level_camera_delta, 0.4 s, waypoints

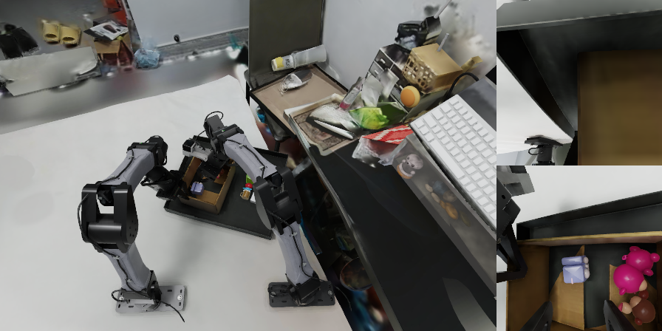R -141 844 462, -50 87 -6, 32 25 91, 50. L -200 870 389, 47 87 -14, 34 -3 94, 3. Camera 945, 1 86 51, 100 -2 0

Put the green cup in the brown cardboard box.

R574437516511510494517 L500500500500500500497
